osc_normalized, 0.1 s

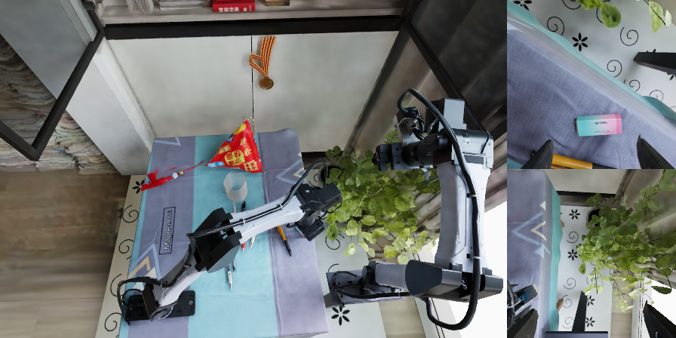R 276 -358 303, 47 1 -88, 1 -100 -1, 92. L 199 -144 51, 8 -14 -99, -85 -52 0, 72. Camera -95 32 933, 51 -3 -86, -8 -100 -1

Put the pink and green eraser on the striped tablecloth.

[0.000, 0.000, 0.000, 0.000, 0.000, 0.000, -1.00, 0.000, -0.004, -0.001, 0.000, 0.000, 0.000, -0.55]
